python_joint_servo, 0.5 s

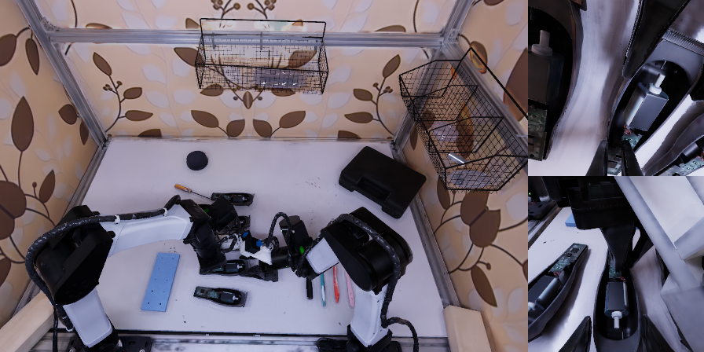R joints 32 106 29 34 -51 -36, 216 -12 30, -3 91 -41, 100 2 -1, 41. L joints -45 102 64 -48 4 23, 222 67 32, 0 -11 -99, -93 -37 4, 9. Camera -146 -72 862, 64 1 -77, 1 -100 0
right.servo_j([0.554, 1.857, 0.513, 0.598, -0.890, -0.620])
right.gripper.move(0.041)
left.servo_j([-0.788, 1.784, 1.116, -0.830, 0.074, 0.394])
left.gripper.move(0.009)

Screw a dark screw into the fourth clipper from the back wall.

right.servo_j([0.554, 1.857, 0.513, 0.600, -0.888, -0.621])
right.gripper.move(0.036)
left.servo_j([-0.782, 1.751, 1.160, -0.920, 0.078, 0.068])
left.gripper.move(0.013)
